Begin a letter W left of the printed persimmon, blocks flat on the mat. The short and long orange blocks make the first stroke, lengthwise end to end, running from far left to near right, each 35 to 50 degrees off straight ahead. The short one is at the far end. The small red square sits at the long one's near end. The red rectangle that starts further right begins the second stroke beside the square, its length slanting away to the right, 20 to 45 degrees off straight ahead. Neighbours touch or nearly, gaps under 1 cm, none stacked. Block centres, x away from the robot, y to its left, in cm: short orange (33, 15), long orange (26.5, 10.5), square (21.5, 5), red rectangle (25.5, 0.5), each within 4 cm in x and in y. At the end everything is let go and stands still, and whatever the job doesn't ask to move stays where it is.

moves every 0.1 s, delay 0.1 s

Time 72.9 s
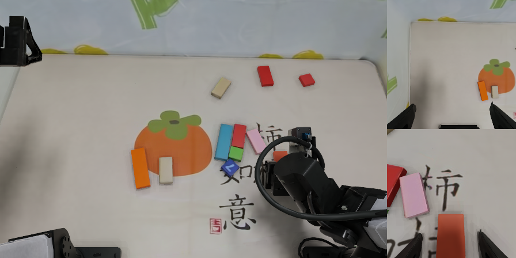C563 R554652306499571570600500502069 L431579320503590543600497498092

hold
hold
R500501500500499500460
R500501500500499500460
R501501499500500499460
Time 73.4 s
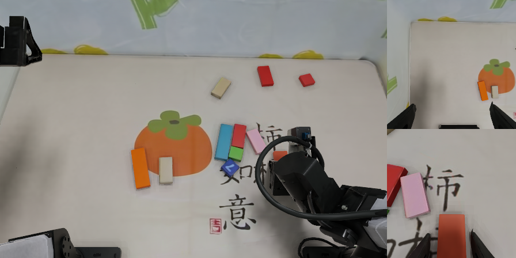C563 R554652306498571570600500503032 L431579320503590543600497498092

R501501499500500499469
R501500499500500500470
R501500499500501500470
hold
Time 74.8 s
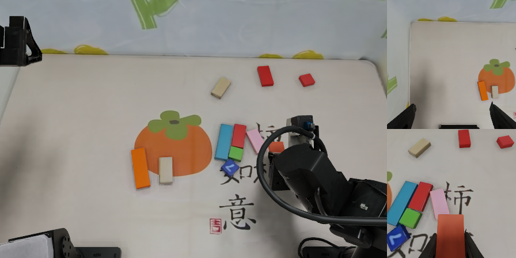C563 R540637308489569572599505511032 L431579320503590543600497498092

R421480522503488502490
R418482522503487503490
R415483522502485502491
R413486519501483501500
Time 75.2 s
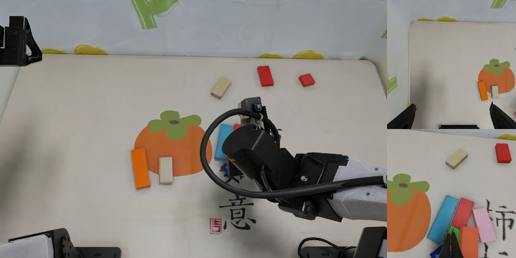C563 R520636315483569570598503521000 L431579320503590543600497498092

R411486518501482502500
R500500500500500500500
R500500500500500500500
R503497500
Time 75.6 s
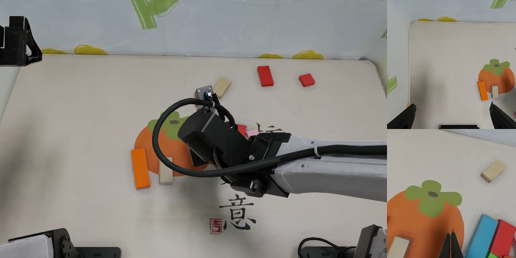C563 R511639316480573566595499530000 L431579320503590543600497498092

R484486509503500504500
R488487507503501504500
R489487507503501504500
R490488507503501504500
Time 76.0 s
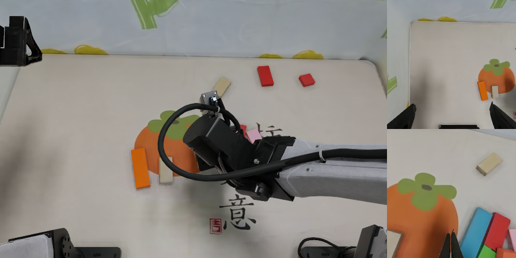C563 R509639316480572566595499530000 L431579320503590543600497498092

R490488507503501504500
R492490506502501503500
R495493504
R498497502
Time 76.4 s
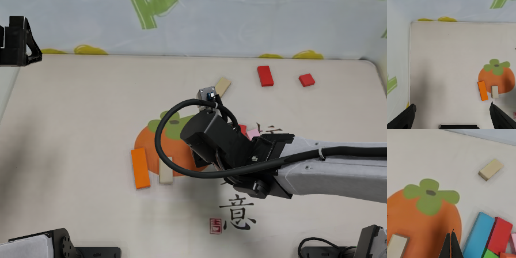C563 R507636318478570567595502530000 L431579320503590543600497498092

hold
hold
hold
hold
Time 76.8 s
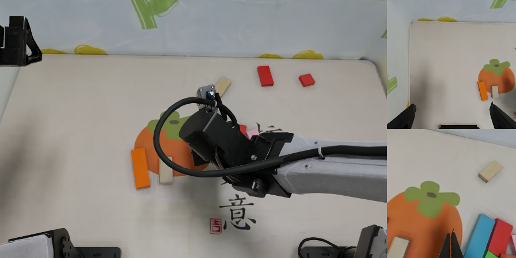C563 R507636318478570568596502529000 L431579320503590543600497498092

R506500498500500501514
R511500495500500502507
R526500487498503507516
R540499480497506513511
R552498476496509521527
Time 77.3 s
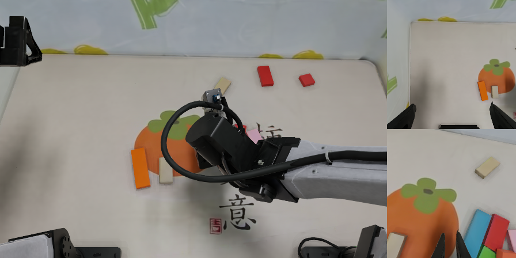C563 R513637315477569568596506526019 L431579320503590543600497498092

R557500472495511526521
R553509473494509524516
R542513476495507522507
R524518484495503514500
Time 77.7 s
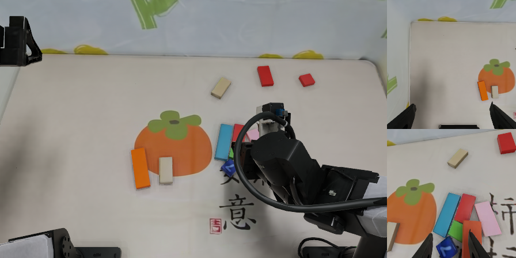C563 R532636309469563572594531513045 L431579320503590543600497498092

R512520488496500508500
R504515492496498504500
R504513492496498501500
R503511492497498500500
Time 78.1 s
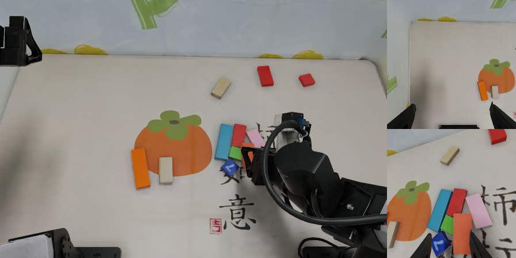C563 R534638308466561572592538511045 L431579320503590543600497498092

R502510493497498500500
R503510493497498500500
R502509493497498500500
R502507494
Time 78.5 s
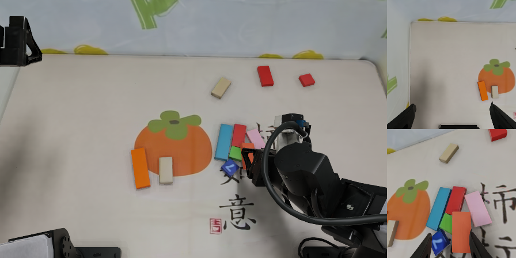C563 R535640307466563570592538511045 L431579320503590543600497498092

R501503497
hold
hold
R499498501
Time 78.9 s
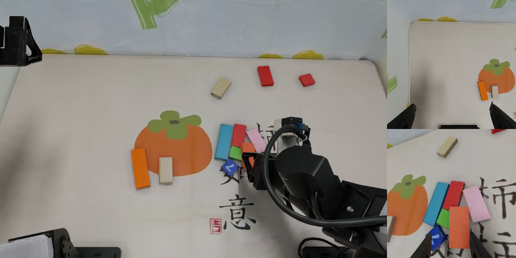C563 R535641306465564569592538511045 L431579320503590543600497498092

R500498501
hold
hold
hold
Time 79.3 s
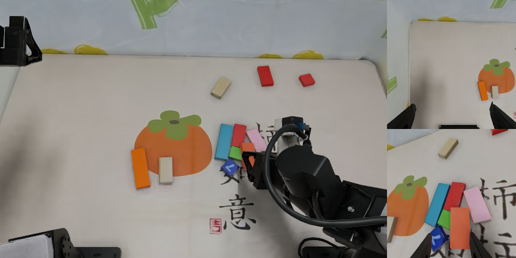C563 R535640306465563569592539511045 L431579320503590543600497498092

hold
R502505499500500498500
R504510498500500497500
R505518499500501494500
R505525499500501492500
R504524502500501492500
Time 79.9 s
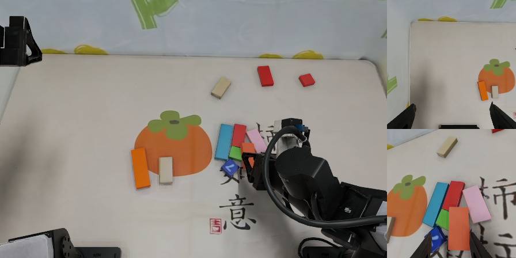C563 R535645307467564570592537510045 L431579320503590543600497498092

R502521502500501494500
R500514501500500495500
R501511500500500495500
R501507500501500496500
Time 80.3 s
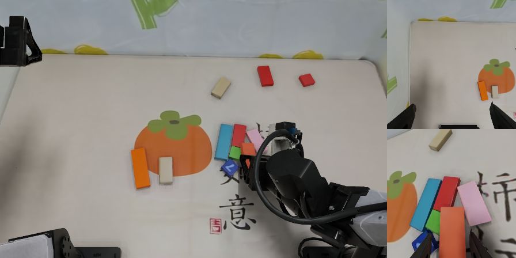C563 R535649308469565569593535509045 L431579320503590543600497498092

R501504500501500497500
R502504499501499497500
R501503498501499497500
R502504498500499496500
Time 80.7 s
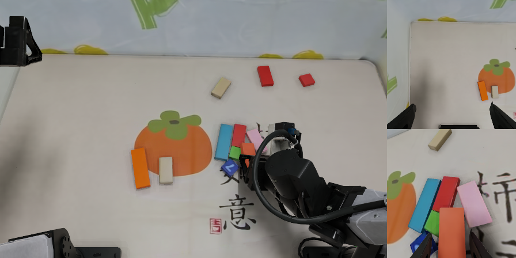C563 R535649308469564570593535509045 L431579320503590543600497498092

R502504498500499496500
R501503499500499497500
R500502499
hold
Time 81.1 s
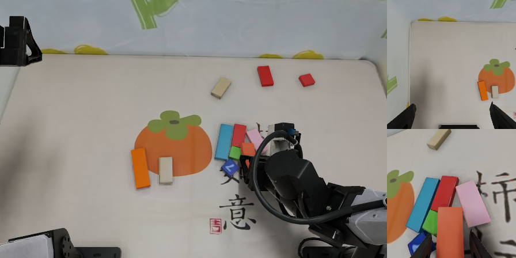C563 R535650308470565570594533510045 L431579320503590543600497498092

hold
hold
hold
R499499500500500500460
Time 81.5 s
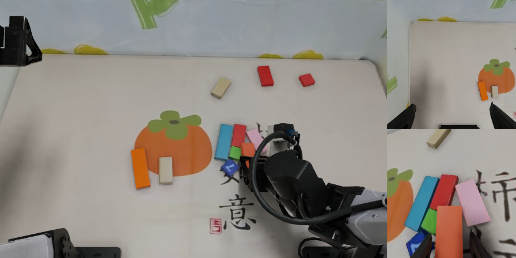C563 R535650307470565570594532510045 L431579320503590543600497498092

R499499500500500500460
R499499501500501501470
R499499501500500501470
R499499501500500501470
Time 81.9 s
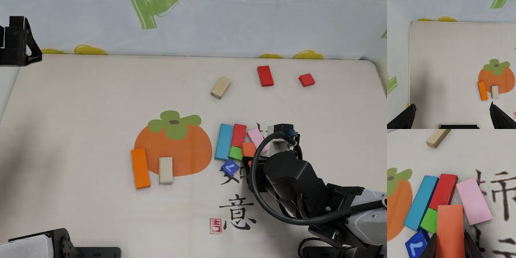C563 R535650307470565570594532510032 L431579320503590543600497498092

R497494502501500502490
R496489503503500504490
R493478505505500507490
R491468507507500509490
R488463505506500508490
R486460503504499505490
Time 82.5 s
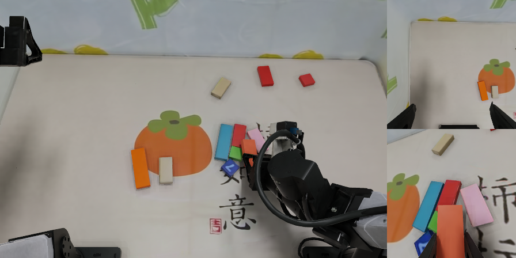C563 R535645308468562571593535512032 L431579320503590543600497498092

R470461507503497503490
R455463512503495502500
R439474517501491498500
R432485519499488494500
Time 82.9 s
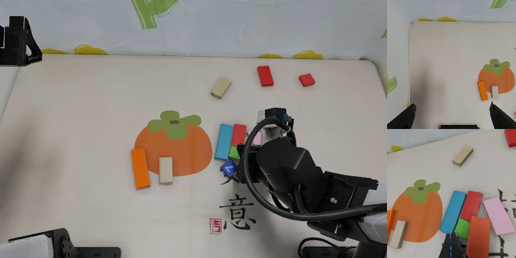C563 R522634310463562570592534518000 L431579320503590543600497498092

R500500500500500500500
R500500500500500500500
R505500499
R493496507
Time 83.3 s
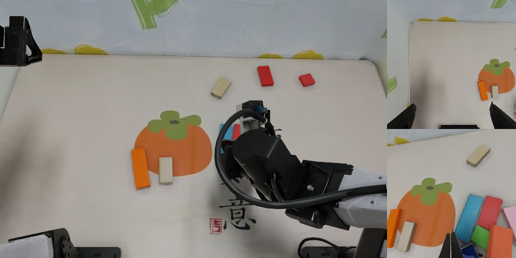C563 R517635311464564567593530521000 L431579320503590543600497498092

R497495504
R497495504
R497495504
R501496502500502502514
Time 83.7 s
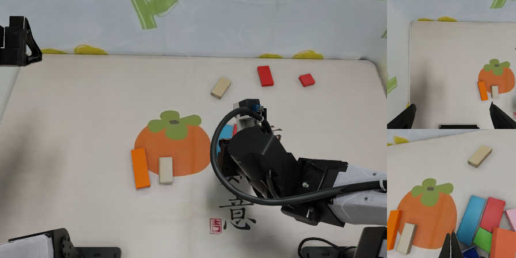C563 R516635311464564568593530521000 L431579320503590543600497498092

R507497500500502502507
R519500496499505503516
R531502492498508505511
R544509487496513508527
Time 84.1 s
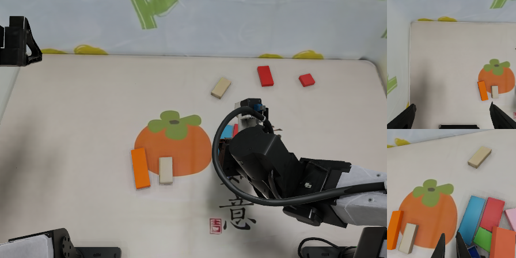C563 R521634309464564568592534518024 L431579320503590543600497498092

R552514487495516509521
R547519490495516509516
R538521493496514508507
R523521497497510505500
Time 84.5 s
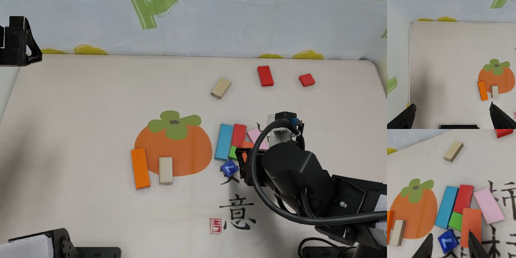C563 R533639306468564570591541504045 L431579320503590543600497498092

R514517500498506504500
R509511501499504502500
R510511499498503500500
R508509498
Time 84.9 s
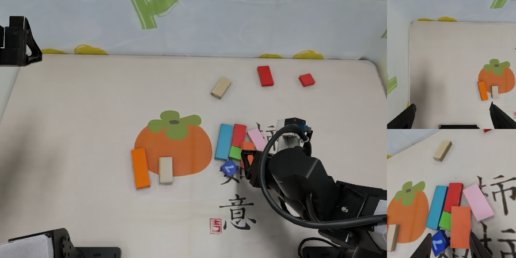C563 R534641307469563571590543501045 L431579320503590543600497498092

R507508498
R507508498
R507507498
R506505499
